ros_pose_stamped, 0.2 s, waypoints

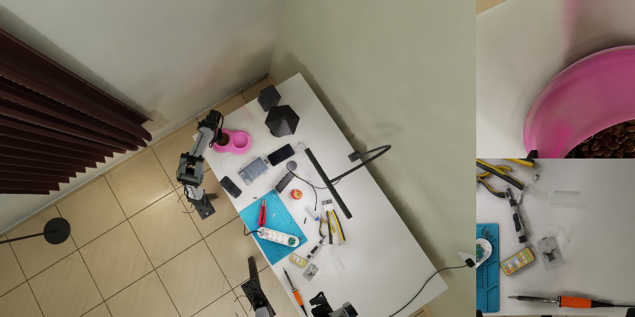R 274 -343 309, 47 2 -88, 1 -100 -1, 95. L 238 535 37, -1 -1 -100, 93 -37 0, 24. Camera 207 216 1360, 7 12 -99, 85 -52 -1
right_pose: {position: {x: 0.2735, y: -0.3428, z: 0.3093}, orientation: {x: -0.970, y: -0.003, z: -0.242, w: 0.008}}
right_gripper: {position: 0.0946}
left_pose: {position: {x: 0.2379, y: 0.5354, z: 0.0366}, orientation: {x: 0.826, y: 0.563, z: -0.007, w: 0.004}}
left_gripper: {position: 0.0238}

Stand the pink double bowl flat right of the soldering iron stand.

right_pose: {position: {x: 0.2734, y: -0.3427, z: 0.3095}, orientation: {x: -0.970, y: -0.003, z: -0.242, w: 0.008}}
left_pose: {position: {x: 0.2374, y: 0.5361, z: 0.0373}, orientation: {x: 0.831, y: 0.556, z: -0.007, w: 0.005}}
left_gripper: {position: 0.0156}
